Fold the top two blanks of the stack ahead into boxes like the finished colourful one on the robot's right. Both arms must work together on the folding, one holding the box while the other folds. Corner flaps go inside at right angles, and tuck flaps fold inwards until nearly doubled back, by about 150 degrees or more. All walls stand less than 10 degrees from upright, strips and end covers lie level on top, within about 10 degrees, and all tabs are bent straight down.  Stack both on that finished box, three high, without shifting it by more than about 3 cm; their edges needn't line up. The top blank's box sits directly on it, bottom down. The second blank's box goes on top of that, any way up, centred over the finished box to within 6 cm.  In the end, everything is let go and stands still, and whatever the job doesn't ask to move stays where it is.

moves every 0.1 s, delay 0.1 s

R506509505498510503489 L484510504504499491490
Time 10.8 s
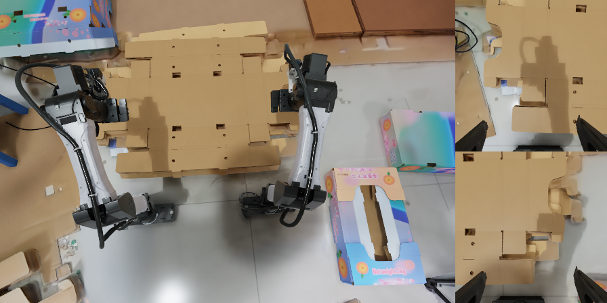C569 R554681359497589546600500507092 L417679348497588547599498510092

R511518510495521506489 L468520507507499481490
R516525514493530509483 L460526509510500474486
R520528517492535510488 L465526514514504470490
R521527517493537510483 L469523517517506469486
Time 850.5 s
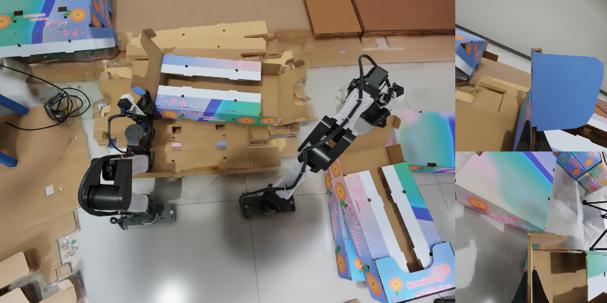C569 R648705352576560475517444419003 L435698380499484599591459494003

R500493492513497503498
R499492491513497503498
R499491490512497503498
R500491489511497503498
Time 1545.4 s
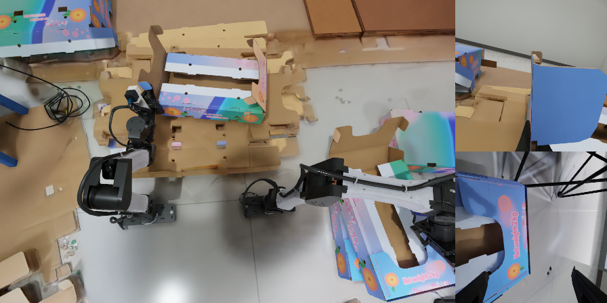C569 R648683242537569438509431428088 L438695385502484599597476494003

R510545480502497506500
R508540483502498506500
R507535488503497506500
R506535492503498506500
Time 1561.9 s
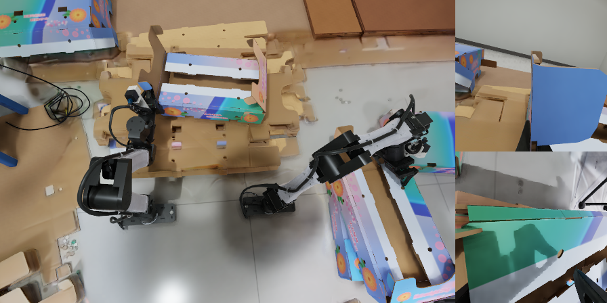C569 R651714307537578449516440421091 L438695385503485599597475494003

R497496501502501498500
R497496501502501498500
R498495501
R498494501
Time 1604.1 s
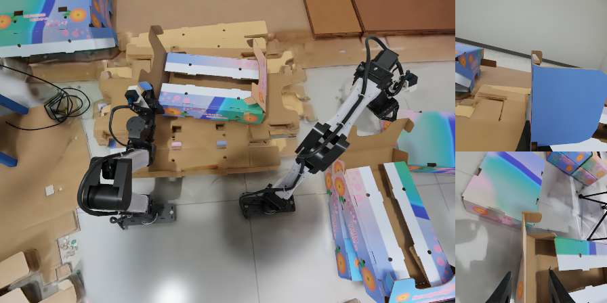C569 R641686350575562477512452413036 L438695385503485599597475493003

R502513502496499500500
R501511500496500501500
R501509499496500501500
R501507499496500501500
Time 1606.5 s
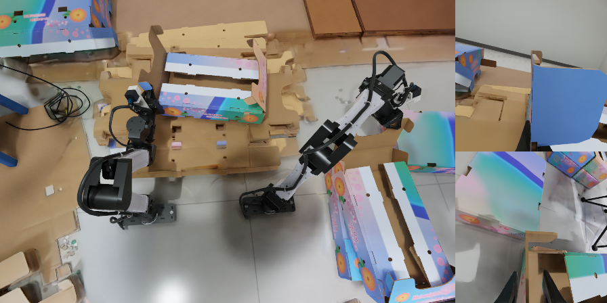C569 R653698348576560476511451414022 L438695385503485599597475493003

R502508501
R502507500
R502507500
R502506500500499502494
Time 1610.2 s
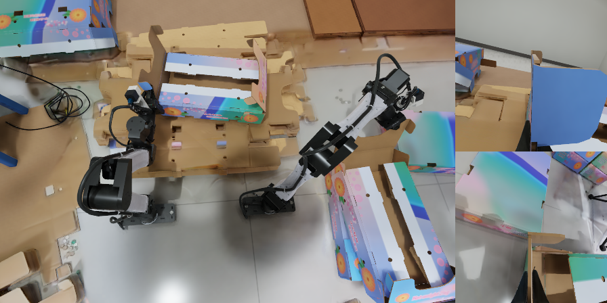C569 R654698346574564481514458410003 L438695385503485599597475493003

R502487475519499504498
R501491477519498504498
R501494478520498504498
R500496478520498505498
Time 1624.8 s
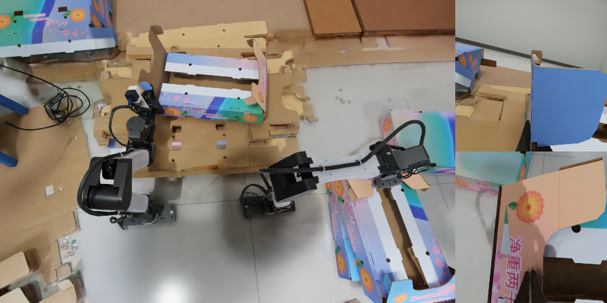C569 R638705307555583511519501402000 L438695385503485599597475494003

R498508496
R499505497
R500502498
hold
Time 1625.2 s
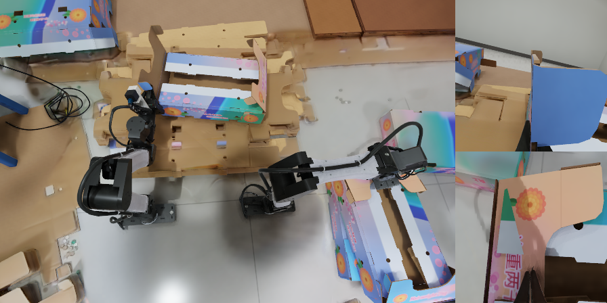C569 R637707306554583511518501402000 L438695385503485599597475494003

hold
hold
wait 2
R500501500
R500502500
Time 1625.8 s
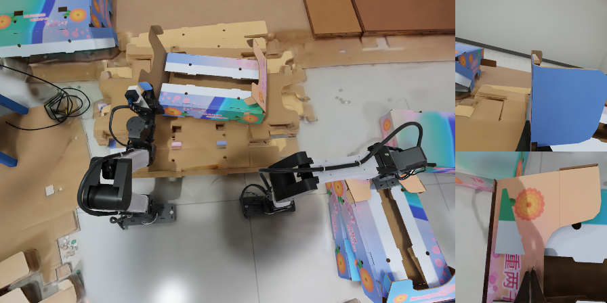C569 R637707306555583510518500402000 L438695385503485599597475494003

R500503499
R500502499
R500502499
R500502499
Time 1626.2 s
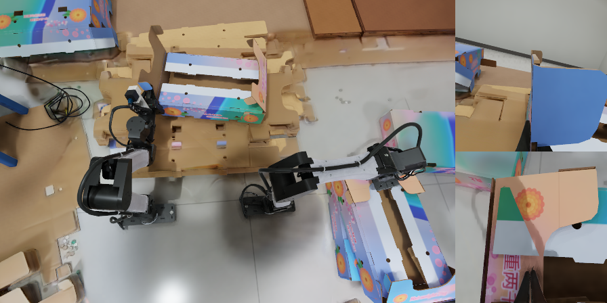C569 R637708306555583509517500402000 L438695385503485599597475494003

R499502500
hold
hold
hold
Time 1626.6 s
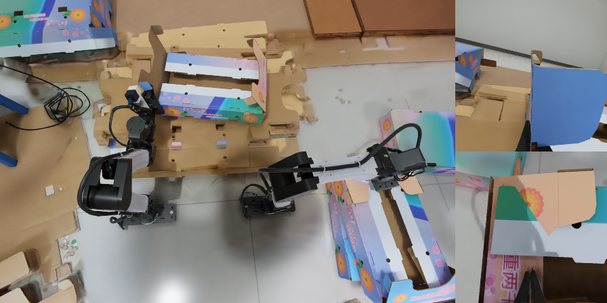C569 R637709305555583509517500401000 L438695385503485599597475494003

R500495501
R500490501
R500485501
R502479501
R508474495499499496514
R512473488498498493506
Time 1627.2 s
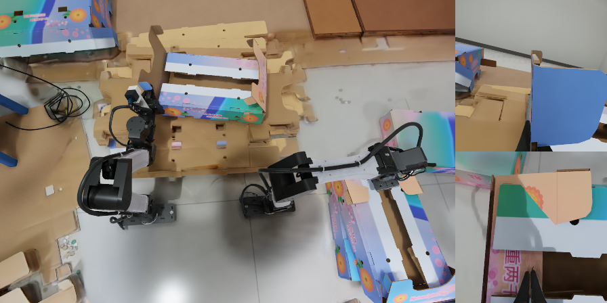C569 R636706305554584509517500401002 L438695385503485599597475494003

R516470475493498492505
R518465467489498490500
R518464464487497490508
R515470462486497493506
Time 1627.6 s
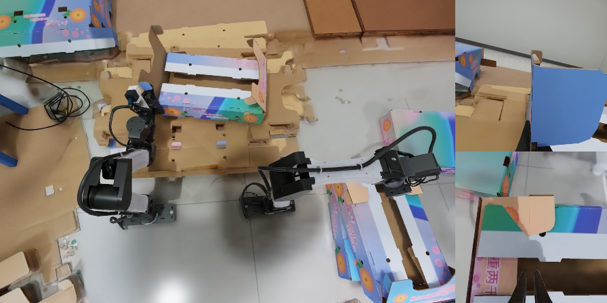C569 R641698296561579503515493401008 L438695385503485599597475494003

R513476469487497495500
R510483467486496498506
R508492463485496501506
R507496465486497502500
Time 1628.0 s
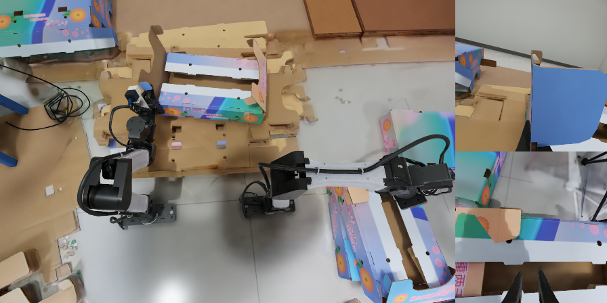C569 R644691284566575494515479403016 L438695385503485599597475494003

R508498465486496502505
R510498463486496501505
R511498465487496500500
R515496465487496499500
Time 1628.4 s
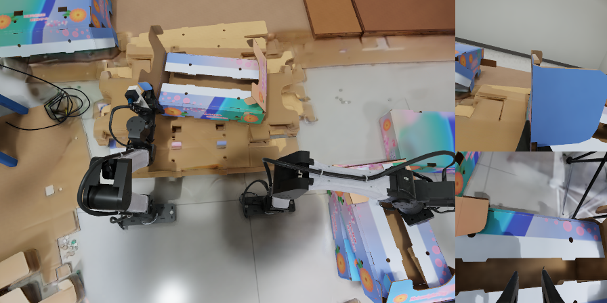C569 R645691271565574485515467407022 L438695385503485599597475494003

R518495464487495497500
R517496467488496497500
R517496467488496497507
R517498465487496497507
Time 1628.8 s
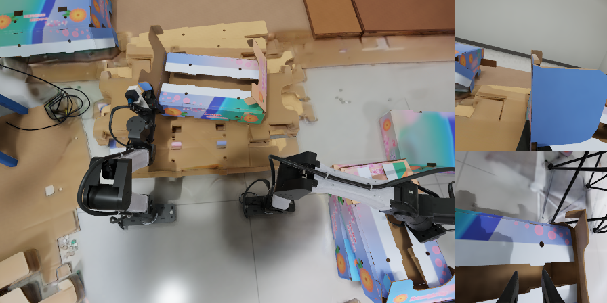C569 R649689259570567476514454412024 L438695385503485599597475494003

R516501468488496498500
R513506471489496499500
R512510476491496500500
R511513478492496501500
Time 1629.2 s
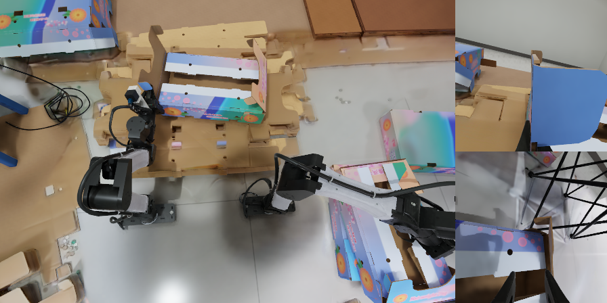C569 R653685247575557467509441420029 L438695385503485599597475494003

R510514483494496502500
R509514487496496502500
R508513490497497502500
R507514492498497502500
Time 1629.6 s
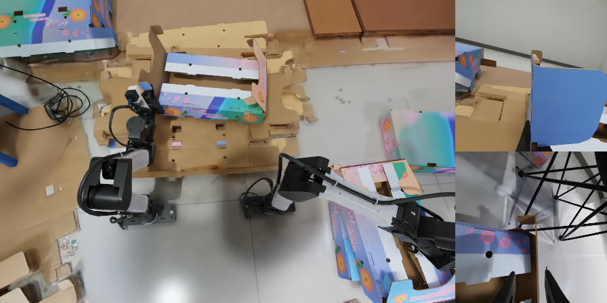C569 R655685240577552462508434425029 L438695385503485599597475494003

R507515493498497502500
R507515492498498503500
R507515493499498503500
R507514492499498503500
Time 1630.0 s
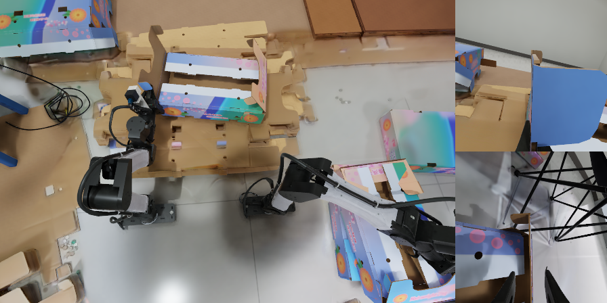C569 R655685237577550461508431428029 L438695385503485599597475494003

R506513495499498502500
R505513498500498503500
R505513500501498503500
R505512501502498503500
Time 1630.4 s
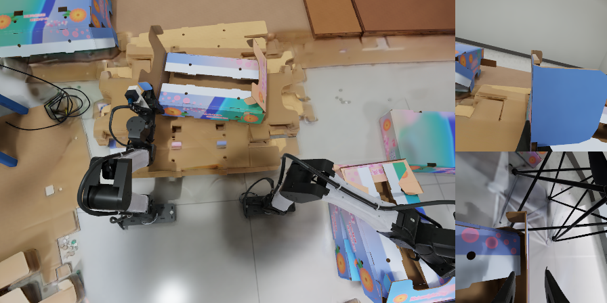C569 R656686235577549459508429430029 L438695385503485599597475494003

R505512501502498503500
R505512501502498503500
R504509501502498502500
R502505501
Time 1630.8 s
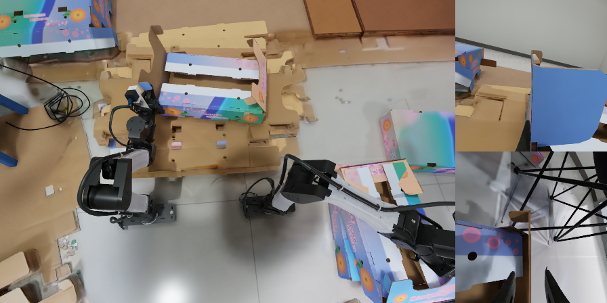C569 R657688235577551460509430429029 L438695385503485599597475494003

hold
hold
hold
hold
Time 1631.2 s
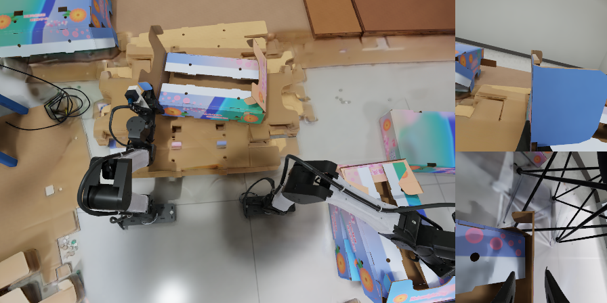C569 R657689236577551462511431428029 L438695385503485599597475494003

hold
R507503496
R513507493
R518508490
R521502489
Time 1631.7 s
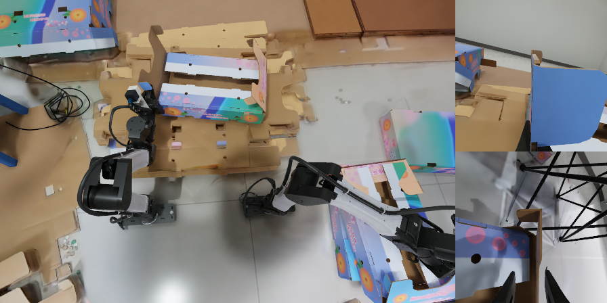C569 R659693235575554463513432427029 L438695385503485599597475494003

R521496488498500496500
R522497489498500496500
R522499489499500497500
R521499489499500497500
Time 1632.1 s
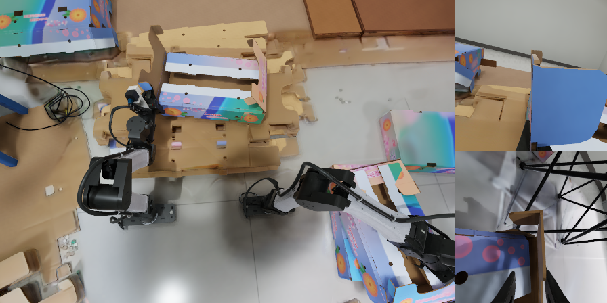C569 R665698232575555463513433427029 L438695385503485599597475494003

R515494492499500496489
R509490495498500496489
R506486497498500496495
R506486498498500496500
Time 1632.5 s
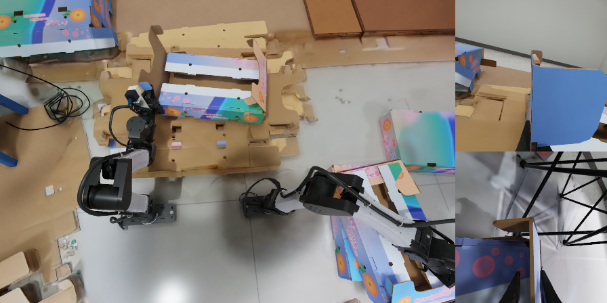C569 R668700230575555463513433427019 L438695385503485599597475494003

R505487498498500496500
R505488498498500496500
R504491499499500497494
R502494499499500498494
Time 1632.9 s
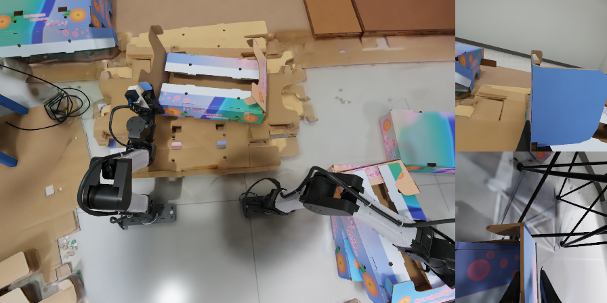C569 R669698229576553462512432428017 L438695385503485599597475494003

R501497500
hold
hold
hold
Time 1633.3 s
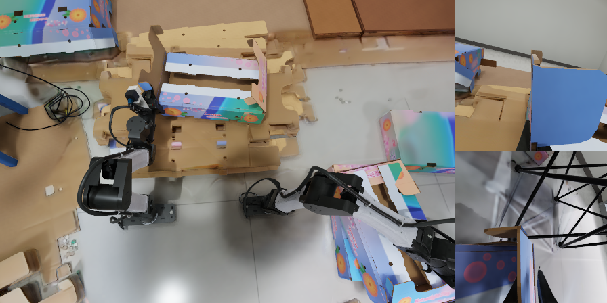C569 R669697229577552462511431428014 L438695385503485599597475494003

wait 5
R500500500500500501494
R500500500500500501494
hold
hold
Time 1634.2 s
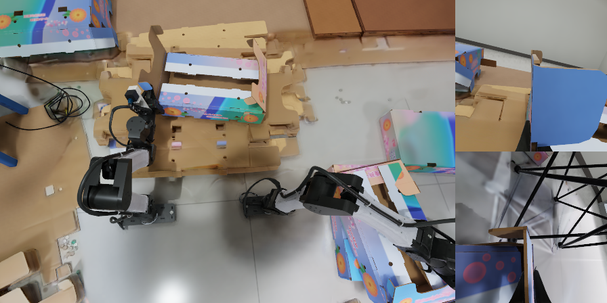C569 R669697229577551462511431428005 L438695385503485599597475494003

hold
hold
hold
hold
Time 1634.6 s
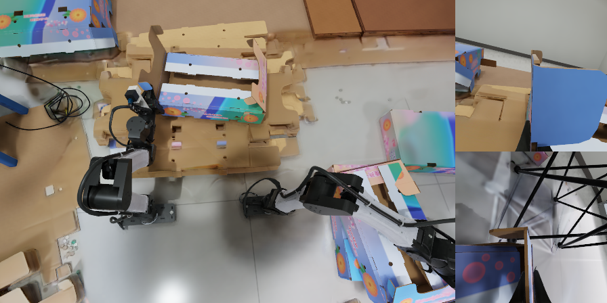C569 R669696229577551462511431428005 L438695385503485599597475494003

hold
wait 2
R500501500500500500495
R500501500500500500495
hold
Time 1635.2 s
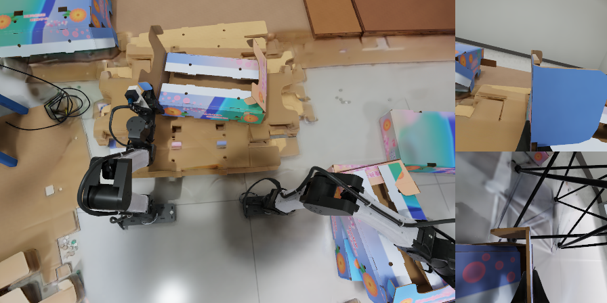C569 R669696229577552462512431429003 L438695385503485599597475494003

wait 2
R500500501
R499500503503502499498
R498498507503502499498
R497496512503502499498
R497495517
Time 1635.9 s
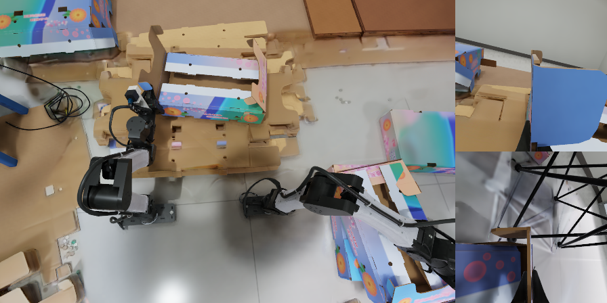C569 R669697229576552461511431429003 L438695385503485599597475494003

R497494522500500498498
R496495525497499498498
R495497528494498497498
R496500526490498497498
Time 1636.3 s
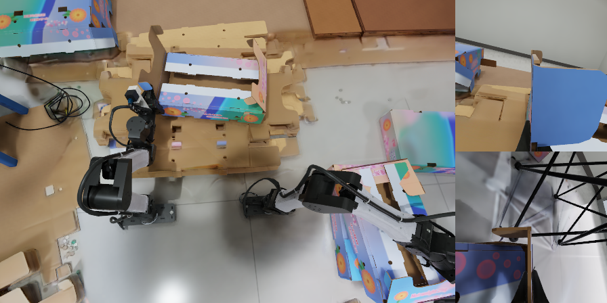C569 R669697232575552459510429430003 L438695385503485599597475494003

R496503523487498497498
R496502519489498497498
R496501516492498498498
R497498513496498499498
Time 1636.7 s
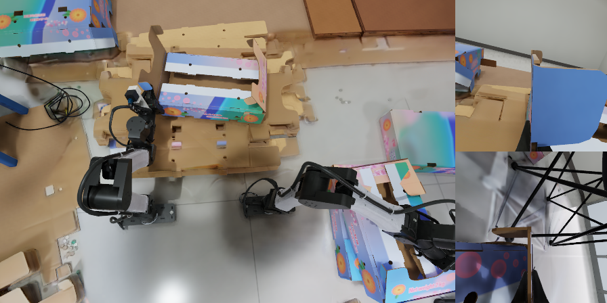C569 R668699236576544452508421440003 L438695385503485599597475494003

R497497511498497499498
R497496510499497499498
R497496510499497499498
R497496510499497499514
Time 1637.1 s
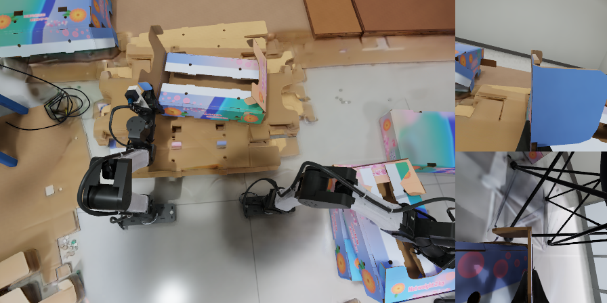C569 R668699237576543451508420441003 L438695385503485599597475494003

R497496510499497499505
R498496508
R498495503
R498496501
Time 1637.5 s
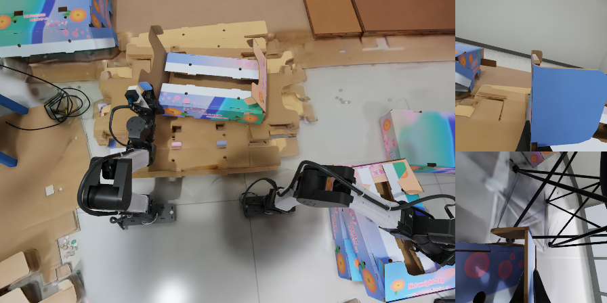C569 R668699239577543453508420441005 L438695385503485599597475494003

hold
hold
R499499500499500500505
R499499499499500500505
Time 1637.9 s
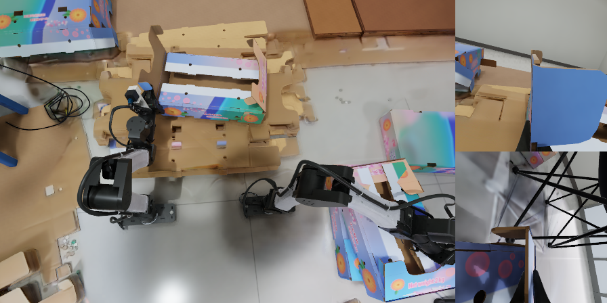C569 R668699239577543453509420441005 L438695385503485599597475494003

hold
hold
hold
hold
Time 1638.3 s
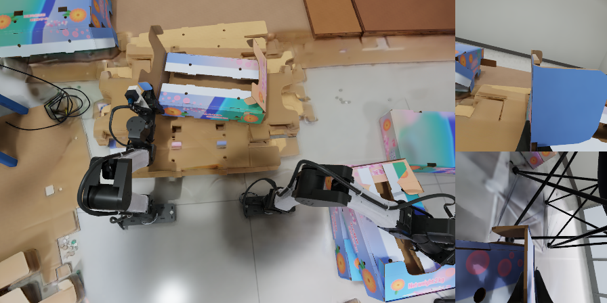C569 R667698239578542453509419442008 L438695385503485599597475494003

R500501499500500500510
R500501499500500500510
R500501499501500500505
hold
hold
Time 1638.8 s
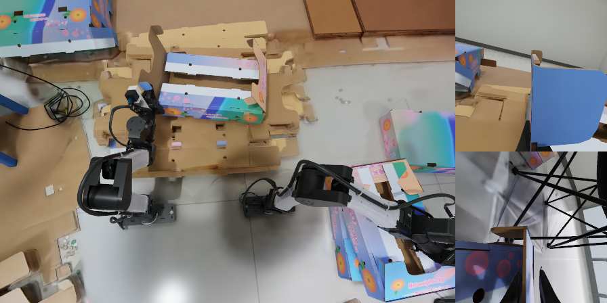C569 R668698239578542453509419442017 L438695385503485599597475494003

hold
R500501500500501501510
R500501500500501501510
R500501499500501500505
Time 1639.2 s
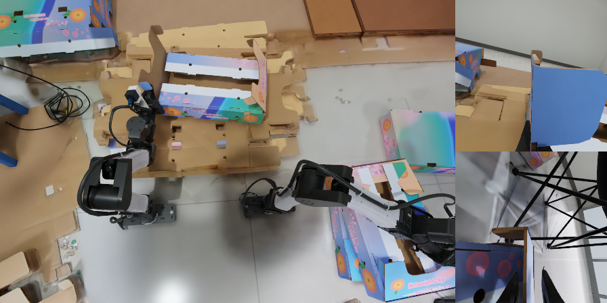C569 R668698240578542453509419442025 L438695385503485599597475494003

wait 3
R492497504
R485493509
R485493508
R485488510
